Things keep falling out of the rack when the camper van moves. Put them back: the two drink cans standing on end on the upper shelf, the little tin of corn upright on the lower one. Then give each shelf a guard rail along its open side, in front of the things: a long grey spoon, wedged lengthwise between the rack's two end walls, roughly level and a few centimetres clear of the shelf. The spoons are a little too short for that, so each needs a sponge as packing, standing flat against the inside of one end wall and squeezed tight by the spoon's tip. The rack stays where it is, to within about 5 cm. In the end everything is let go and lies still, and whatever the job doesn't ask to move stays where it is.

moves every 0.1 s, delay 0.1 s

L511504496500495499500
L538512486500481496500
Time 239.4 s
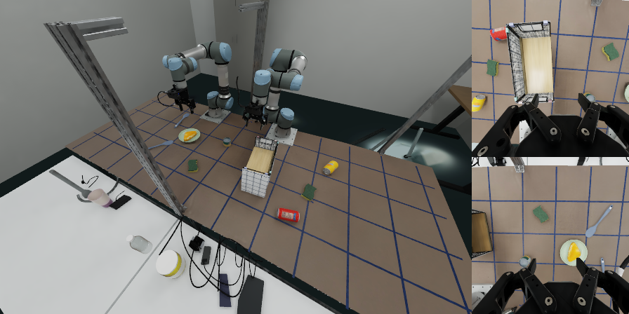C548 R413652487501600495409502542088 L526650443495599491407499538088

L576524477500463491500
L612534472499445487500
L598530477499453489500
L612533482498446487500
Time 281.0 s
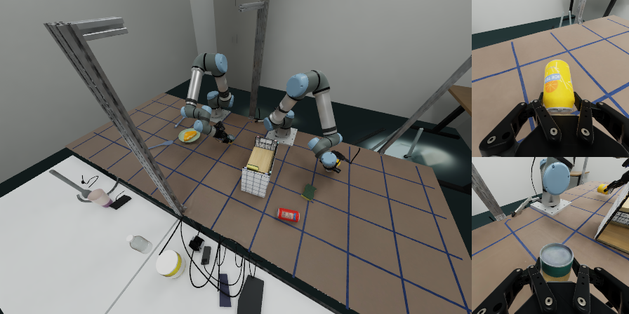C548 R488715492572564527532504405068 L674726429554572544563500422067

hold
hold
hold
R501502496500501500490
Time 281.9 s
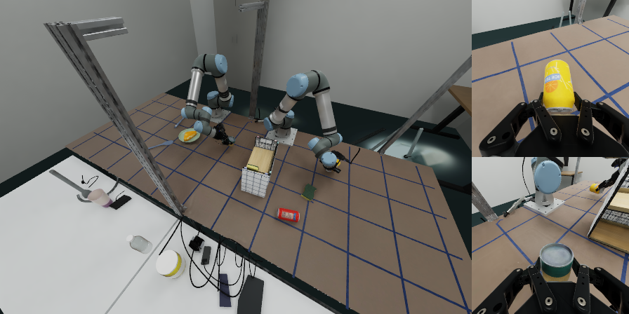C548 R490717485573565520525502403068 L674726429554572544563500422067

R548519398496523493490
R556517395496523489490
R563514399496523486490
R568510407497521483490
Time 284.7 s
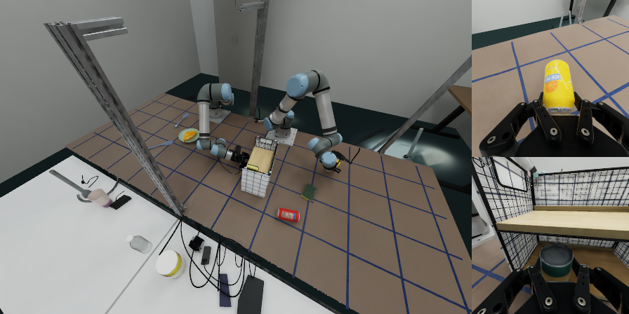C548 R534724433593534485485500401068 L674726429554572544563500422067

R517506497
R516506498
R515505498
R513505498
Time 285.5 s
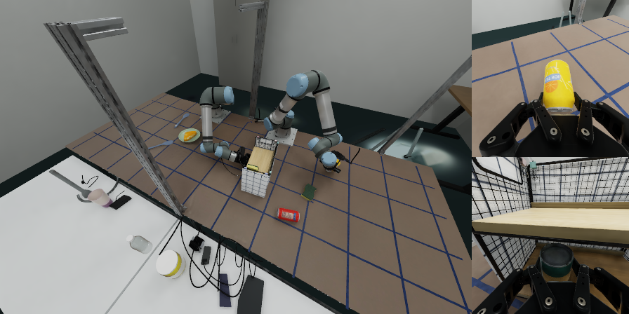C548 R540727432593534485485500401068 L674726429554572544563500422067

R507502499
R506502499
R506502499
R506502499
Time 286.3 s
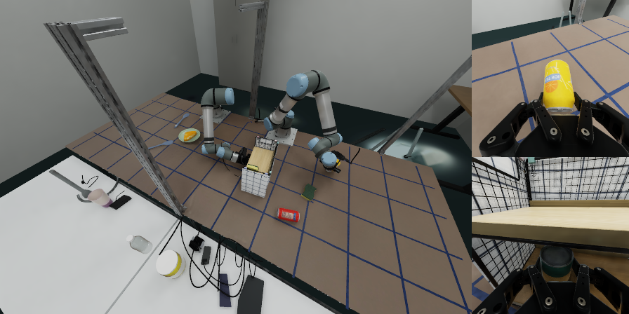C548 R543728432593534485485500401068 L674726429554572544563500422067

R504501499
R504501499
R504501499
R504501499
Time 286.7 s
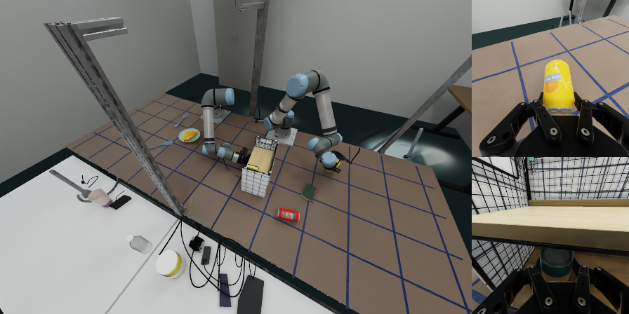C548 R544728431593534485485500401068 L674726429554572544563500422067

R504501499
R504501499
R504501499
R504501499
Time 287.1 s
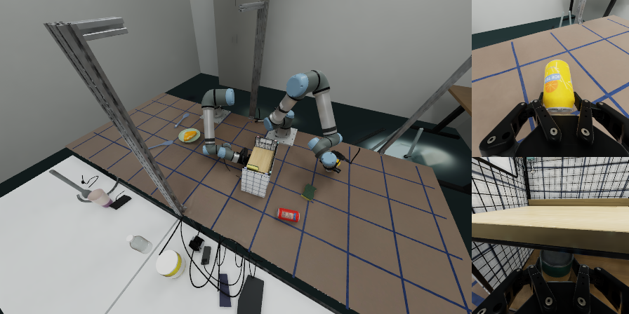C548 R545729431593534485485500401068 L674726429554572544563500422067

R503501500
R502501500
hold
hold
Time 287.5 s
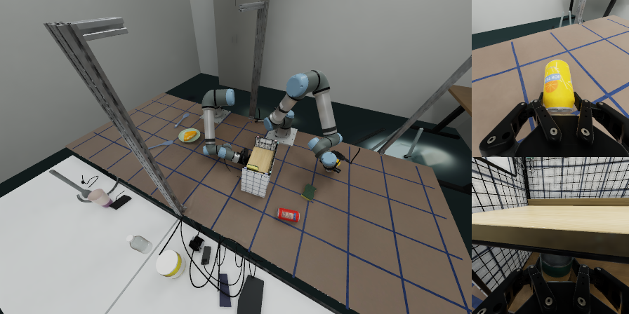C548 R546729431593534485485499401068 L674726429554572544563500422067

hold
R500501500500500500518
R500500500500500500518
R500501500500500501518
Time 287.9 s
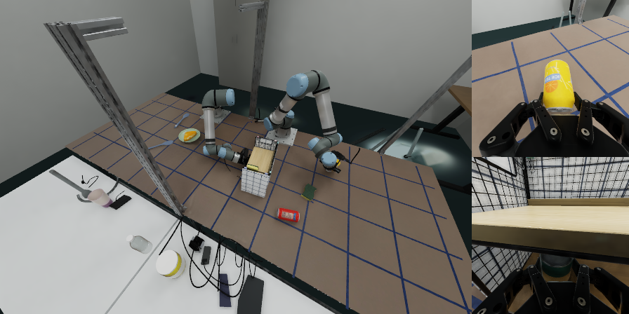C548 R546729431593534485485499401068 L674726429554572544563500422067

R500500500500500501518
R500500500500500500515
hold
hold
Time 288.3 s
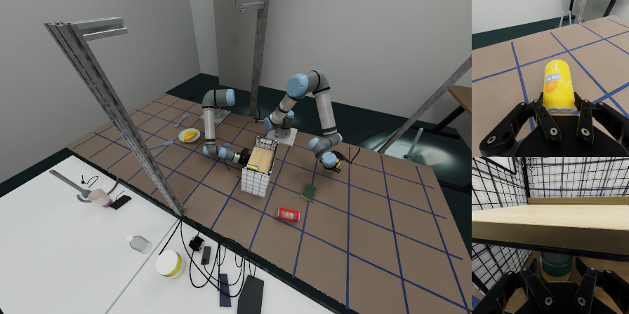C548 R546729431593534485485499401085 L674726429554572544563500422067

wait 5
R494498501
R489496502
R485495502
R483493502
R483493502
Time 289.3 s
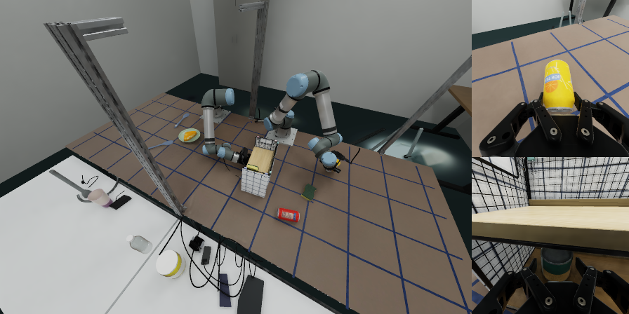C548 R544728432593534485485499401085 L674726429554572544563500422067

R484493502
R485494502
R486494502
R487495502
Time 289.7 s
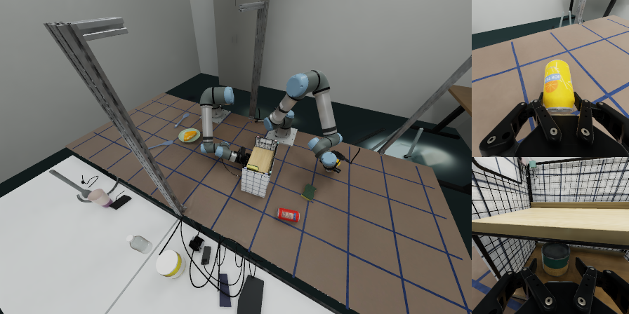C548 R540727432593534485485499401085 L674726429554572544563500422067

R489495502
R490496502
R491496502
R492497501
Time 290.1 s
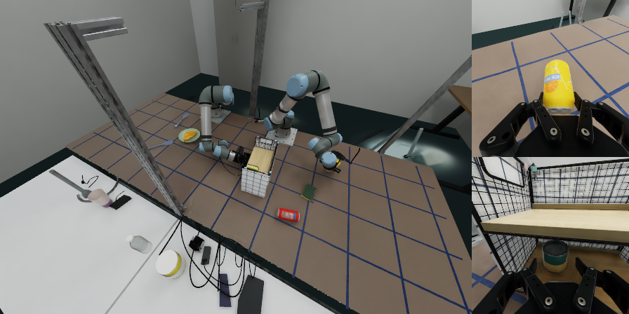C548 R538726432593534485484499401085 L674726429554572544563500422067

R493497501
R493497501
R494497501
R493493501
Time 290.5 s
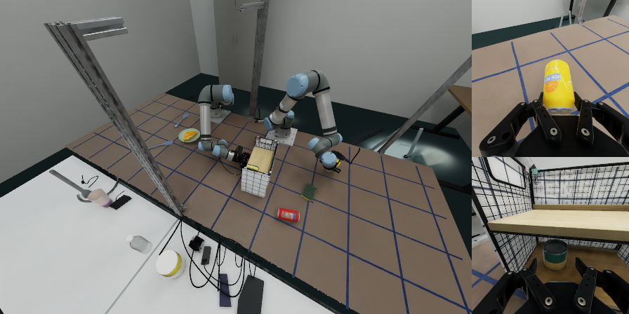C548 R536725433593534485484499401085 L674726429554572544563500422067

R492488501
R493489501
R495491501
R497495501
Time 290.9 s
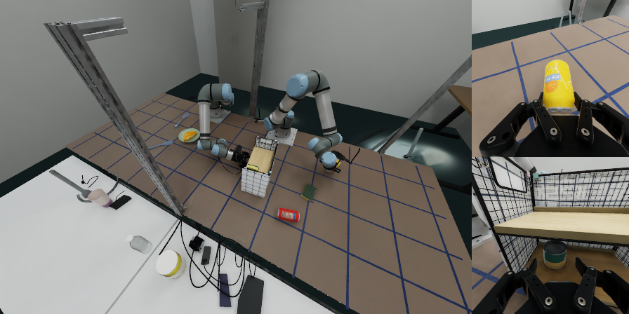C548 R534723433593534485484499401085 L674726429554572544563500422067

R498497500
hold
hold
hold
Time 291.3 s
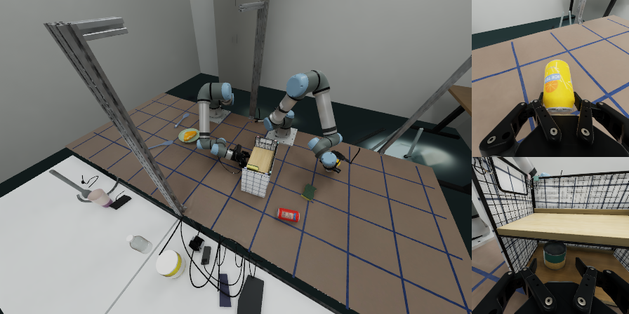C548 R533722433593534485485499401085 L674726429554572544563500422067

hold
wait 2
L498498497501502501490
L491495490503506503490
L479489478506512506490
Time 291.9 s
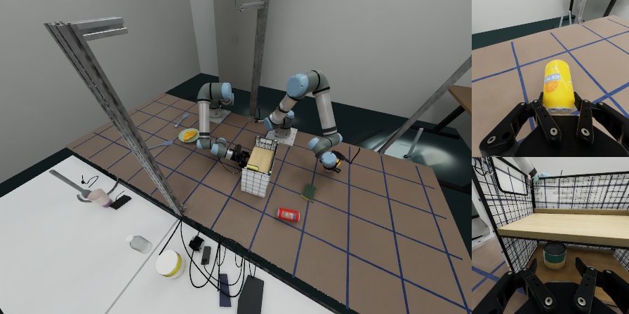C548 R533722433593534485485499401085 L674726428554572544563500422067

L464481465510519510490
L447471453515527513490
L429461445519535517490
L410451440524542520490
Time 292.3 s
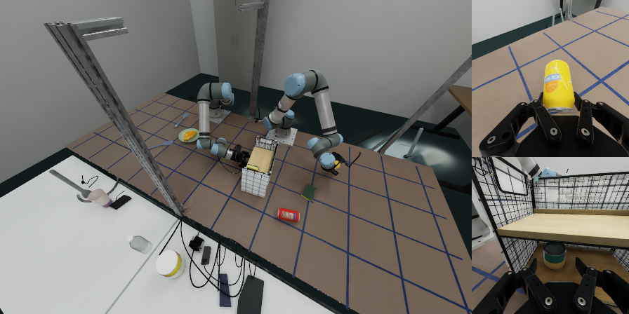C548 R533722433593534485485499401085 L667722421555572542550511414067

L392440441528549522490
L412451455522539517490
L399443461525543518490
L387434470528546519490
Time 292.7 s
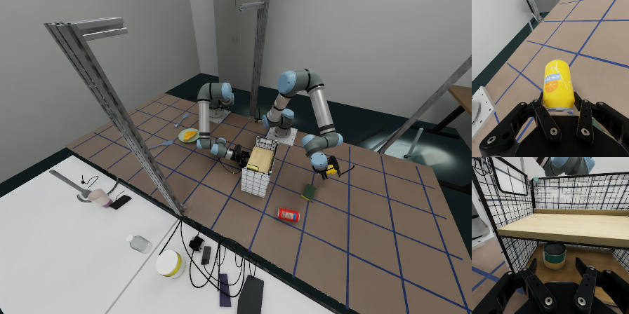C548 R533722433593534485485499401085 L645710408557574537514535407067

L408445479523537515490
L392434487527543516490
L381424498530547517490
L403437502524538514490
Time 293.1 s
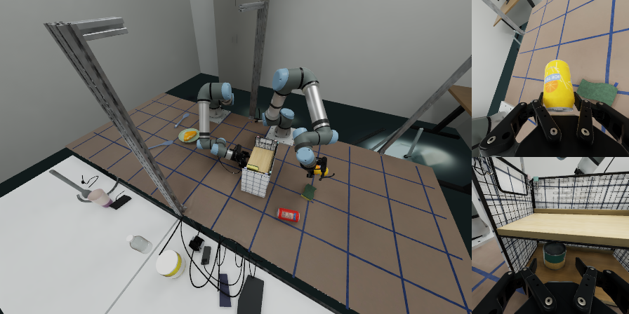C548 R533722433593534485485499401085 L620696401558574532477553419067

L392427513528543515490
L387419526531546515490
L410434524525537512490
L404425537528540512490
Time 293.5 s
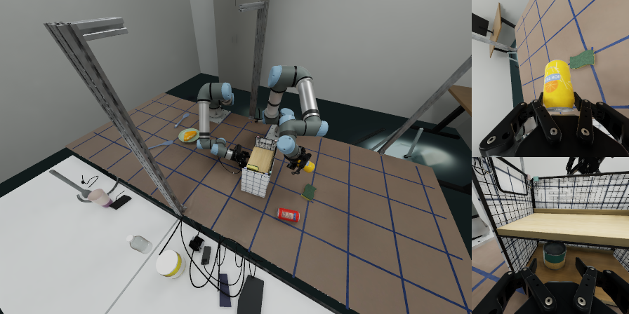C548 R533722433593534485485499401085 L594679403560575529445564447067

L405420548529542512490
L425436541523533509490
L425431550525535509490
L430430556525535508490
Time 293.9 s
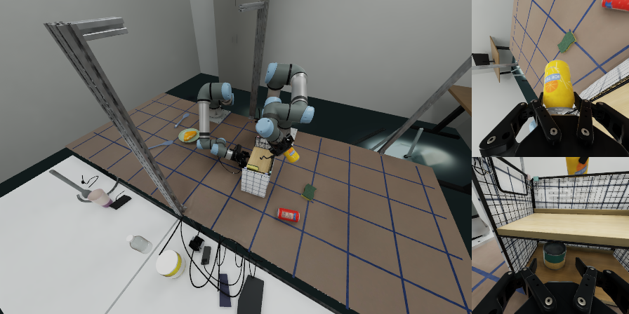C548 R533722433593534485485499401085 L572662413562574526427566483067

L433429561526535508490
L441432562525533507490
L452441555521528506490
L466456543516521504490
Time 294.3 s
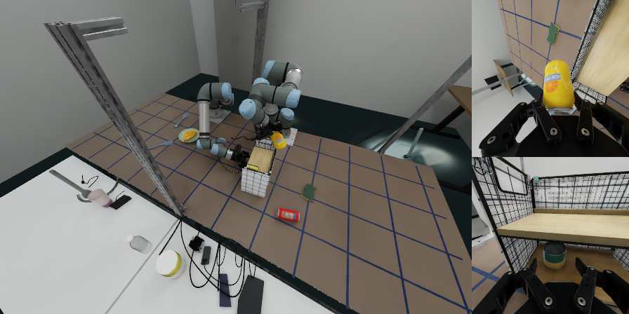C548 R533722433593534485485499401085 L556646426564573523423561518067

L479471528510514503490
L488483517506508502490
L494491509503504501490
L497495505
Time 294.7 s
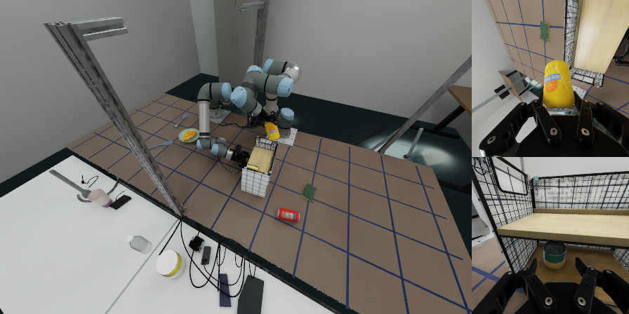C548 R533722433593534485485499401085 L550637434565573522425556536067

L499497502
L499498501
hold
hold
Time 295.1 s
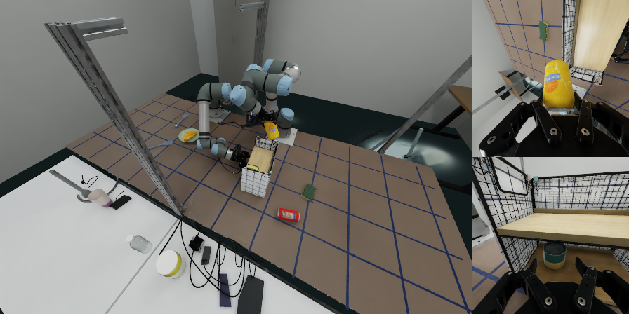C548 R533722433593534485485499401085 L549637435565573522425556536067

hold
L500502500501501500490
L500507499503505501490
L499514498507510502490
L499523497512516503490
L498531496517522504490
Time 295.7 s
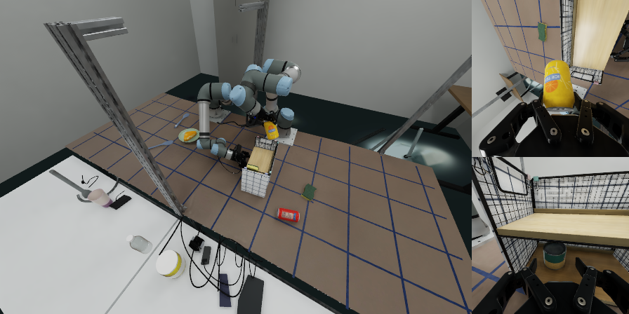C548 R533722433593534485485499401085 L549638435565573521426554541067

L498539496521527505490
L499545497525531505490
L499550498527534506490
L500552499529536506490
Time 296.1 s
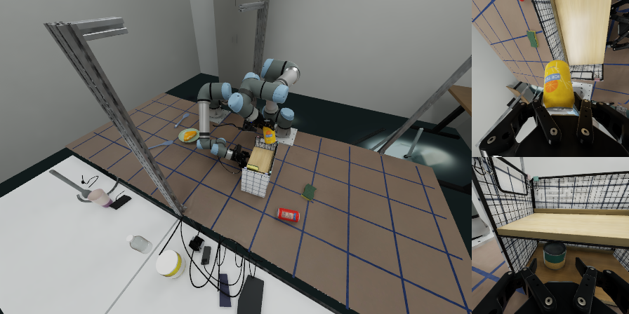C548 R533722433593534485485499401085 L548646434567572519435543563067

L501553500530537505490
L503551502529536505490
L503548503527533504490
L504542503524529503490
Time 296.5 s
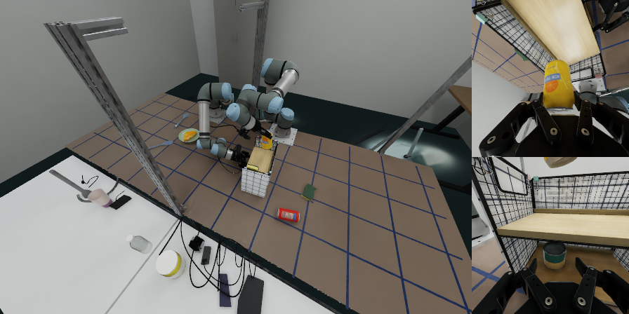C548 R533722433593534485485499401085 L548658434569571516457522588067

L504535503520524502490
L503526502515518501490
L502517502510512501490
L502510501506507500490
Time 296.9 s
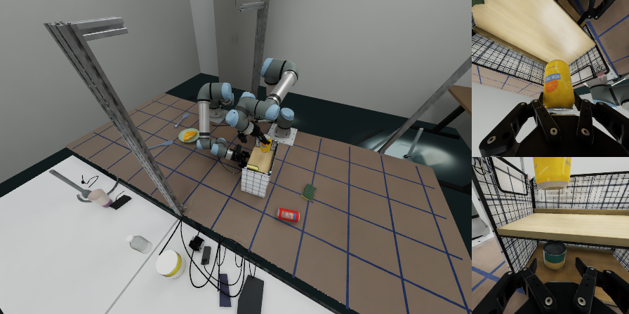C548 R533722433593534485485499401085 L549667435570570514478503597067

L501506501503504500490
L501503500
L501502500
hold
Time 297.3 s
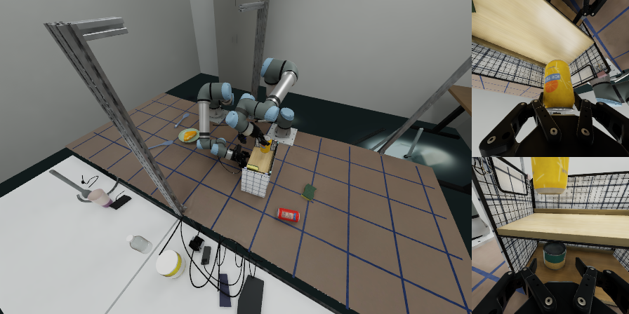C548 R533722433593534485485499401085 L549669435571569513481501598067

hold
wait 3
L502505500
L504509500
L505513500
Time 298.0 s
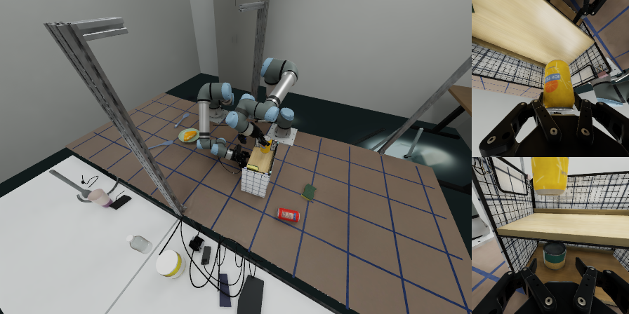C548 R533722433593534485485499401085 L550669435571569513481501598067

L507515499
L507515499
L506514499
L506513499
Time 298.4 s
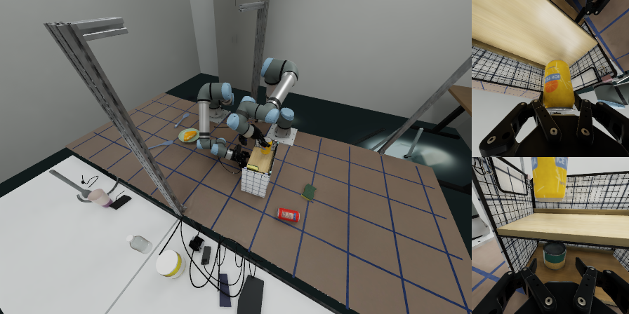C548 R533722433593534485485499401085 L551672435571569513481501598067

L505512500
L505510500
L504509500
L504508500
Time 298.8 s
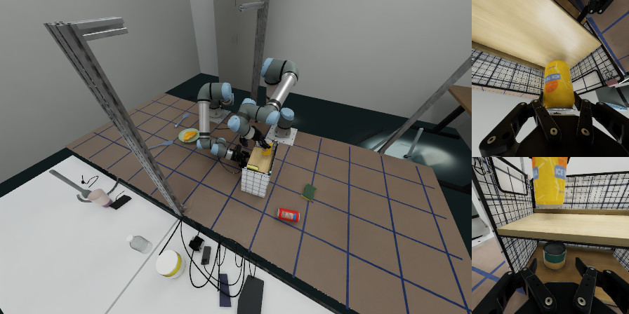C548 R533722433593534485485499401085 L552675435571569513481501598067

L504508499
L504507499
L503507499
L502505500
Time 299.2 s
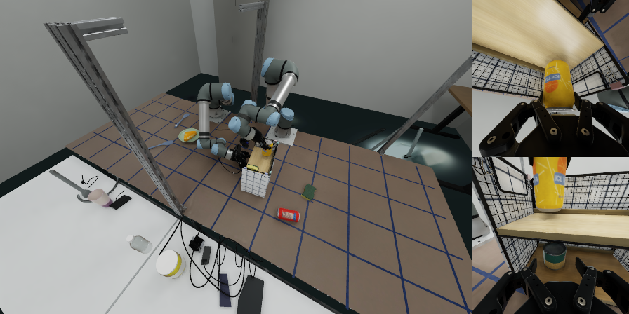C548 R533722433593534485485499401085 L553677435571569513481501598067

L502504500
L501504500
L501504500
L501504500
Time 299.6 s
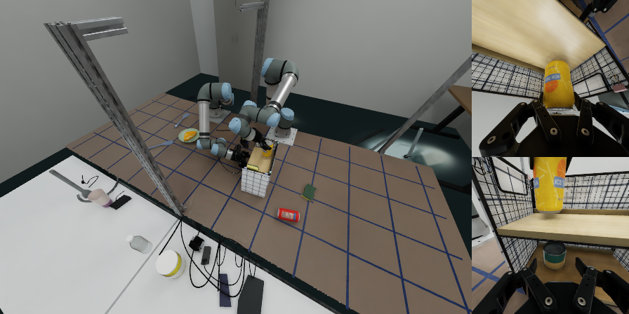C548 R533722433593534485485499401085 L553678435571569513481501598067

L500505500
L500505499
L500505499
L500505499
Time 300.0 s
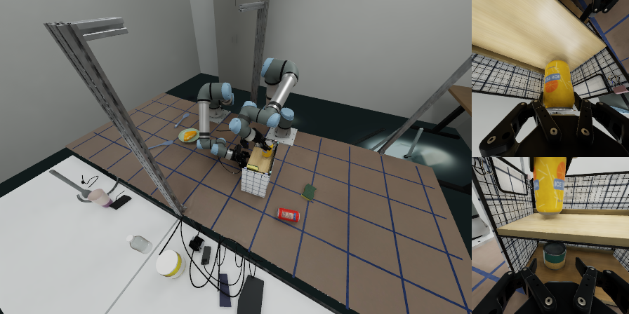C548 R533722433593534485485499401085 L553679435571570513481501598067

L500506500
L500506500
L500506500
L500505500
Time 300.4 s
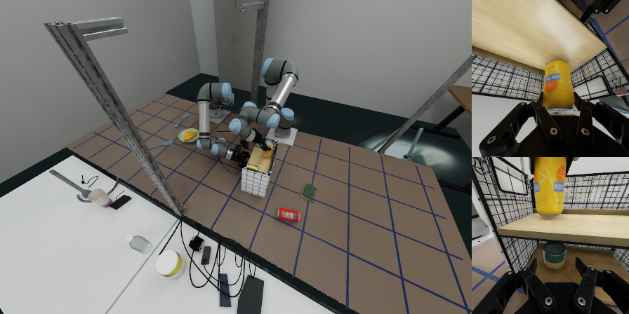C548 R533722433593534485485499401085 L553680435571570513481501598067

L500504500
L500503500
L500503500
L500502500
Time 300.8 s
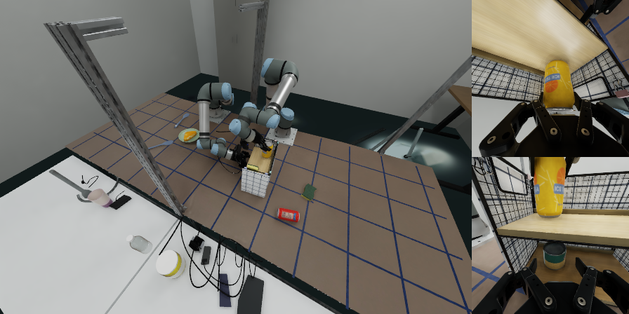C548 R533722433593534485485499401085 L553681435571569513481501598067

hold
hold
L500501500501500500514
L500501500500500500514
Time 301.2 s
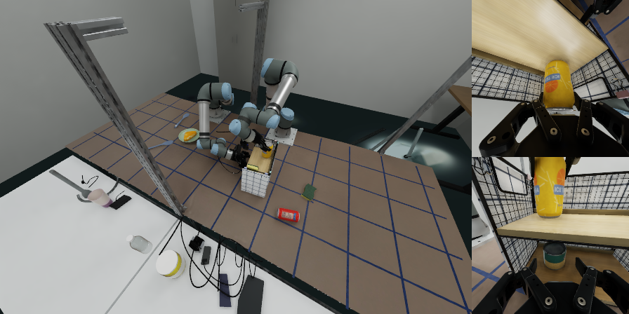C548 R533722433593534485485499401085 L553681435571569513481501598067

L500500500500500500514
L500500500500499500514
L500500500500499500514
hold
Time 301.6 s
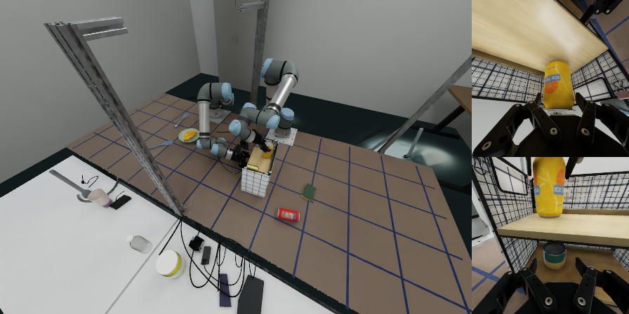C548 R533722433593534485485499401085 L553681435571569513481501598080

hold
hold
hold
hold
